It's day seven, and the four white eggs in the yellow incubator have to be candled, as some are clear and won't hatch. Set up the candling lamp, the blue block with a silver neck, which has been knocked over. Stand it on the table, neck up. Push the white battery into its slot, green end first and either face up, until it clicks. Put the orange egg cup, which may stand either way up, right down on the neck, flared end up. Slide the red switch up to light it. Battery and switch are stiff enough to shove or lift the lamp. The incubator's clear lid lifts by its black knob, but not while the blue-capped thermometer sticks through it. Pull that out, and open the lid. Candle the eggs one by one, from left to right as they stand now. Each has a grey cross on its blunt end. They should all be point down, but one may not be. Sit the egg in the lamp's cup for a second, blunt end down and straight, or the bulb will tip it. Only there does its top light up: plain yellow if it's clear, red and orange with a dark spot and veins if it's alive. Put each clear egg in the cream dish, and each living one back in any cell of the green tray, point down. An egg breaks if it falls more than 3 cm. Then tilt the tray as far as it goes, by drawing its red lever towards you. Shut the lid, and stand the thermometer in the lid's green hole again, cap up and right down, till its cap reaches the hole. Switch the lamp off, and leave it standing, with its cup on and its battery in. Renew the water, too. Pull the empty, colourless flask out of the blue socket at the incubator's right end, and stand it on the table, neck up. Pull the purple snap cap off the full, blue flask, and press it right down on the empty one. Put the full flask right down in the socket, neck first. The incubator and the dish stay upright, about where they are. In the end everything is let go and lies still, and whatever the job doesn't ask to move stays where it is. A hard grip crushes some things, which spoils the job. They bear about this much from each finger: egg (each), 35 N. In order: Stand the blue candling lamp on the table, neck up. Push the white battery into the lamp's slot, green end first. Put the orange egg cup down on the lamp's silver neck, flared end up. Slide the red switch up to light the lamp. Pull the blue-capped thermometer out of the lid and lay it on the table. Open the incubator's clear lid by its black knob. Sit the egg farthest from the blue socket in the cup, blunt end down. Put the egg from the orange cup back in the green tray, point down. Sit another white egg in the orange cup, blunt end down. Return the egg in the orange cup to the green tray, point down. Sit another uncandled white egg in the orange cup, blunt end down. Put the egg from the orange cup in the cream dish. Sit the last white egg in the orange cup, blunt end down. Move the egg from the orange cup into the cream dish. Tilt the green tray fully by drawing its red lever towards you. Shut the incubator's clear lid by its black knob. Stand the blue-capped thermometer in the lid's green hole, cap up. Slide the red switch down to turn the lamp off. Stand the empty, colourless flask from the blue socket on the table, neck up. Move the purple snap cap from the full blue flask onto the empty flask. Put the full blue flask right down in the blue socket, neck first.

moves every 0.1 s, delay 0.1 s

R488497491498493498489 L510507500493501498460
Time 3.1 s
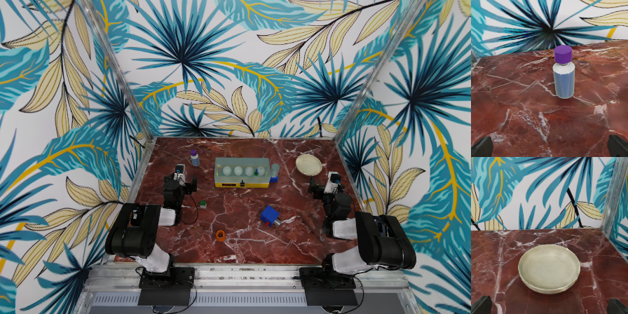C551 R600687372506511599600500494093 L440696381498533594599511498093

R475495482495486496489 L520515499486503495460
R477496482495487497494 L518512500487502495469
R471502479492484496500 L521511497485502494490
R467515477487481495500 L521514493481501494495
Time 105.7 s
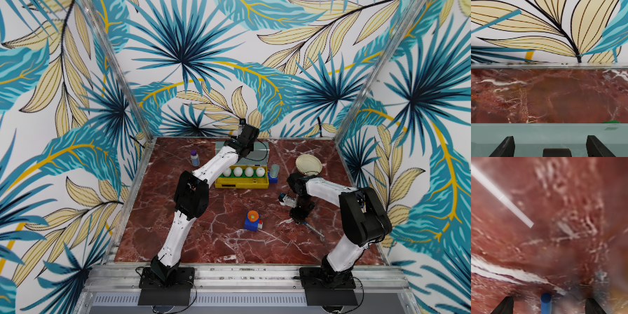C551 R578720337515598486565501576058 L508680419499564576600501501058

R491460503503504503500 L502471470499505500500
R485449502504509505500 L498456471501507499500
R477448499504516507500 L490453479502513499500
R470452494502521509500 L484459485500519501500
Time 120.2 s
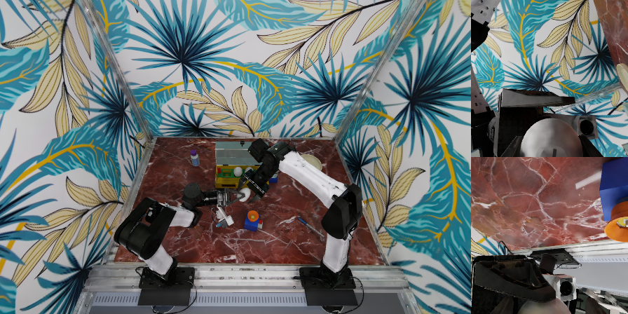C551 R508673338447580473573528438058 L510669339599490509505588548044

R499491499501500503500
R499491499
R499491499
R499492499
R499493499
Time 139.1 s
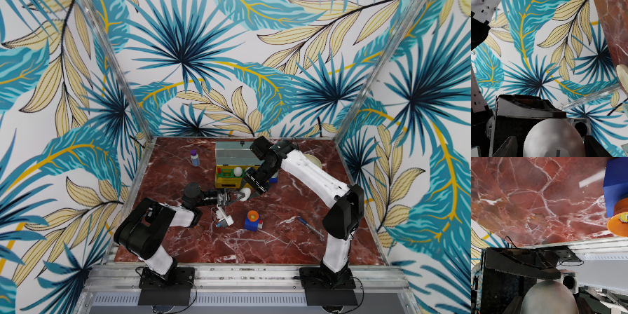C551 R509671339445579474572530437044 L510669339599490509505588547053

L500500500500500500494
L500500500500500500494
L500500500500500500494
L500500499501501500494
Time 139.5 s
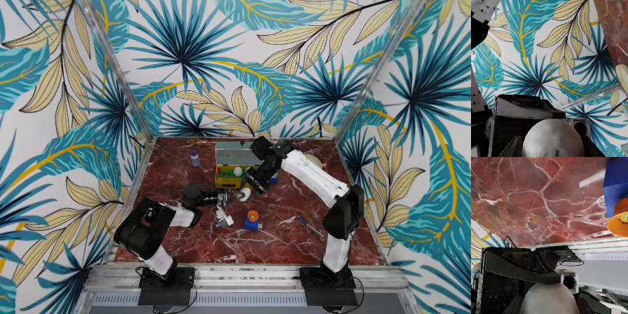C551 R509670339445579474572530437044 L510669340599490509505589546044

L500500499501501500494
L500500499501501500495
L500500499501501500495
L500500499501501500507
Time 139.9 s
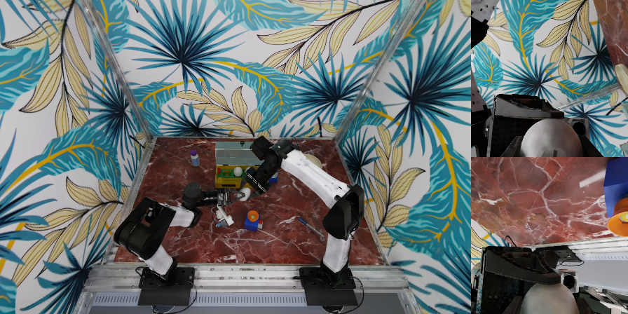C551 R509670339445579474572530437044 L510669340599490509505589546044

hold
hold
hold
R500500499500500500515
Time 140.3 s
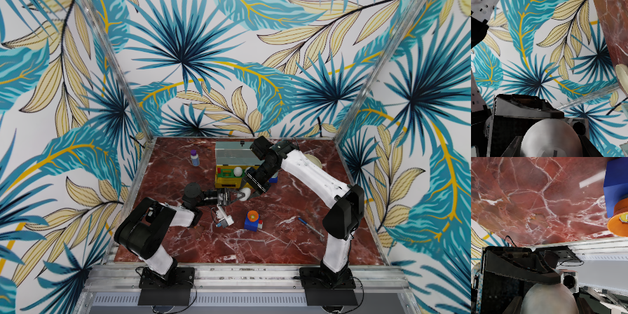C551 R509670339445579474572530438044 L510669340599490509505588546044

R500500499500500500515
R500501499500500500510
R500502499 L499498500
R500503500 L499498500
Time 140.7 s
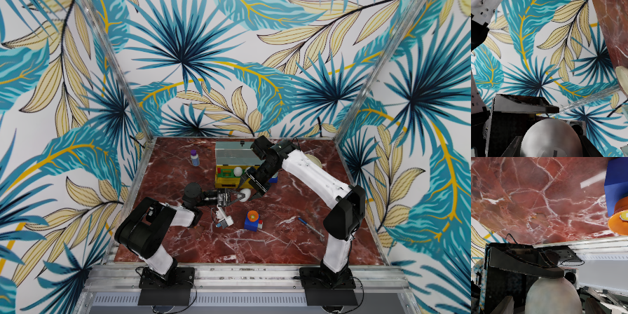C551 R509670339444579475572531438058 L511669339599490508505588547044

R500504499 L499498500
R506496502499500501500 L500498500
R511488505500501501500 L500498500
R516480507500502502500 L497499507493497501500
R519474508501502503500 L494501515485495503500
R521472507502501504500 L493502519478493505500
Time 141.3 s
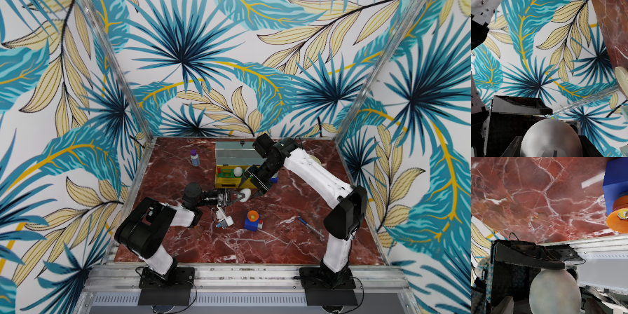C551 R512666342442579477570532436058 L510670340599492508504590543044

R521472505501500504500 L492501523475492505500
R515480501 L492504524473491506500
R509488498 L492508524471491506500
R505497495 L491510523470491506500
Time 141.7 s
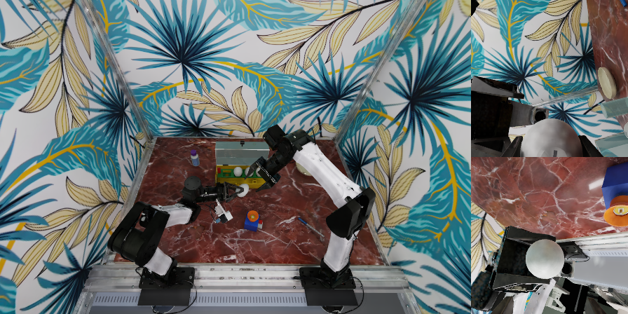C551 R516659344440577480567536435058 L509670346599500516496597523044

R504499496 L491509522470490506500
R502498498 L491508521470490506500
R502499498 L491507521470490506500
R501499498 L490507520470490506500
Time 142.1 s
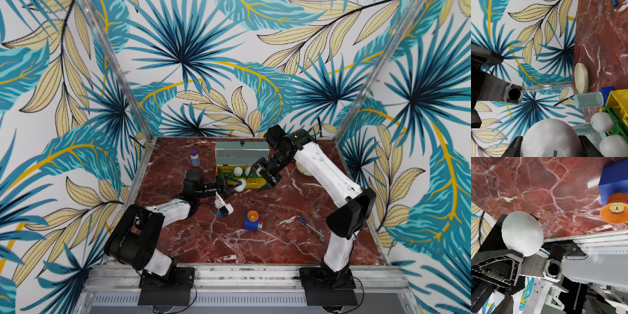C551 R517659343440577478568535436058 L507672353596511524489599497044

L490508519470490506500
L490508518471490505500
L490508517471490505500
L490508518471490505500
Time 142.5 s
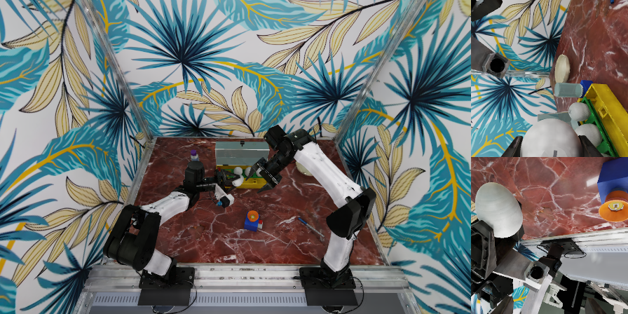C551 R517659342440577477569535437058 L504673360593523529486595471044

L490510518470489506500
L490513518470489506500
L490517517469489506500
L489519516468489506500
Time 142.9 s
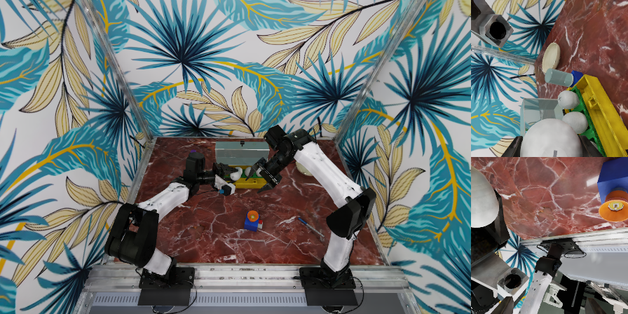C551 R517659342440577477569535437058 L502673366588535531485585449044

L489517516469489506500
L489516516469488506500
L489515515470488506500
L489515514469488506500
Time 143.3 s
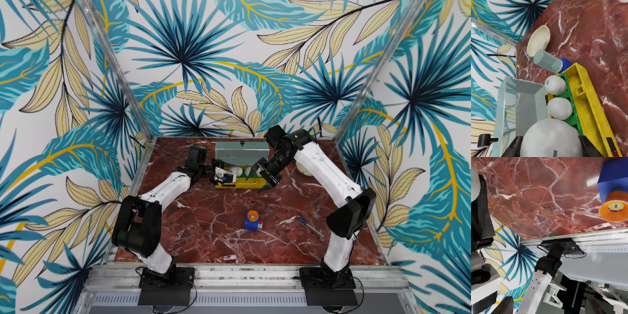C551 R517659343440577478569535436058 L500676373582548531487568428044

L489515513469488507500
L489515512470488507500
L488515511470488507500
L488516510470488507500
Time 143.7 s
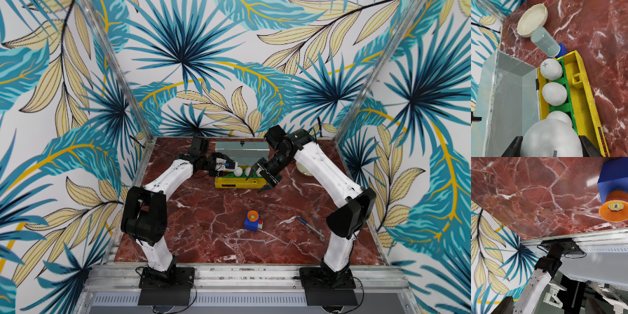C551 R517659343440577478569535436058 L498677380576560527492549413044

L487516510469487507500
L488516509469487507500
L488515508469487507500
L488516507469487507500
